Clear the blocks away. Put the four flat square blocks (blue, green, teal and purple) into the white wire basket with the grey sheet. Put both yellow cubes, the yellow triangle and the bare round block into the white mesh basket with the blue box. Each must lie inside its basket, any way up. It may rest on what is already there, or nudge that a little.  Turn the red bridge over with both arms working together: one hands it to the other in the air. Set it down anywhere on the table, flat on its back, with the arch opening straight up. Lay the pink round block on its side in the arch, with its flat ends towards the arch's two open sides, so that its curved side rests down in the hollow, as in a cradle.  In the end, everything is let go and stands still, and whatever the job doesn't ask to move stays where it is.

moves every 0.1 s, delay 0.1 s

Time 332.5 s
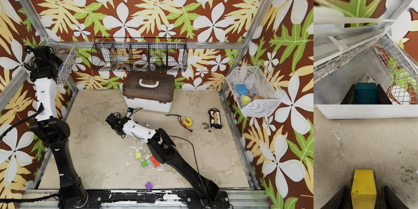C552 R462724387519575563597498474058 L358633437456534583569454556029

R499494501 L501502501
R499496500 L501502501
hold
hold
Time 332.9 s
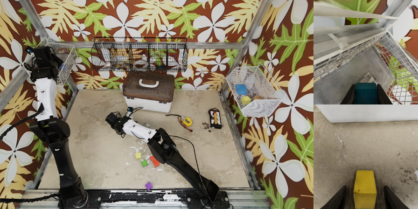C552 R461722387518575564597499474058 L358634437456535583569454556029

hold
hold
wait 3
R500501500500500499460 L500499500501500500516
R500501500500500499460 L499499500501500500516
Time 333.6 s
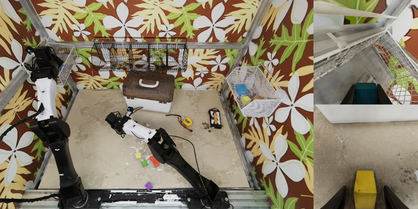C552 R461722387518575564597499474048 L358634437456535583569454556029

R500501500500500499462 L499499500501500500514
R501501501500500499473 L500492498
R501500501500500499473 L500491498
R500501501500500500473 L500492497
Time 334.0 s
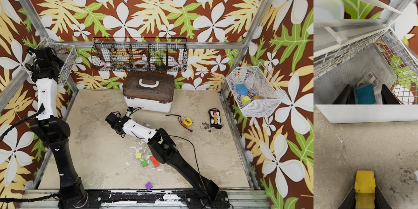C552 R461722387518575564597499474028 L358636438456536582569455556043

L500492497
L500493496
L500494496
L500494496
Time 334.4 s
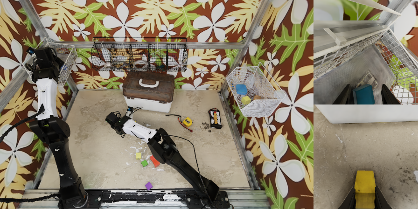C552 R461721387518575564597499474028 L358636438456535583569454556043

L501494497
L501494497
L501494498
L500495498
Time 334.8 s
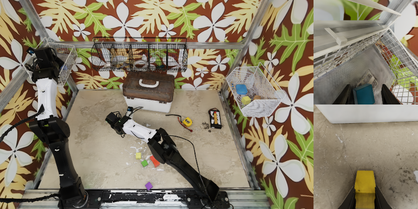C552 R461721387518575564597499474028 L358635438456535583569454556043

L500497499
L500497499
L501498499
L501498499
L500498499
hold
